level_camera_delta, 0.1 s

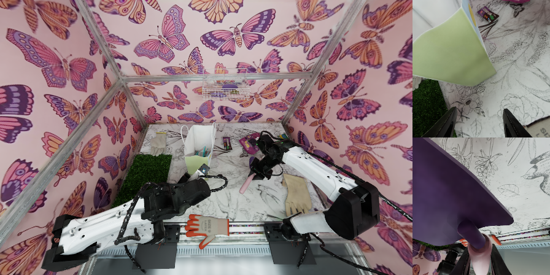R 225 656 278, -36 93 -10, 75 22 -63, 22. L -52 565 220, 20 71 68, 79 29 -53, 54. Camera 797, -1 77 63, 100 1 0

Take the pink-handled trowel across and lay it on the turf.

R464482515505510507493 L527495498511502503501
